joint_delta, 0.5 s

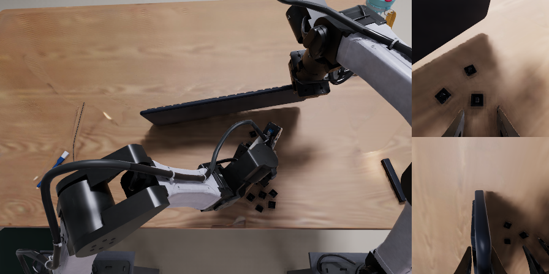R joints 20 110 98 -63 8 102, 410 -186 152, 29 -4 -96, -95 -13 -28, 18. L joints -61 123 61 23 -21 -15, 299 -113 27, 67 -48 -57, -58 -81 0, 36. Camera 1 -1 720, 44 5 -90, 1 -100 -6

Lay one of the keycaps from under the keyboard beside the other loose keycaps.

R500500500500500500496 L520552546509515510480
